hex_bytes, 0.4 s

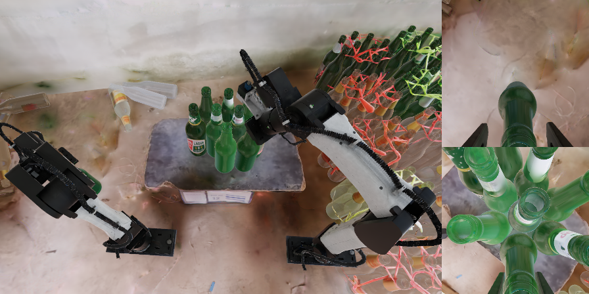R 90 611 369, -31 88 37, 79 1 62, 28. L -557 856 358, -35 89 29, 63 0 78, 56. Camera 871, 0 89 45, 100 0 0

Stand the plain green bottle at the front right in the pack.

8068017FA7F58147FEFFF8078017F57FE8087FF661
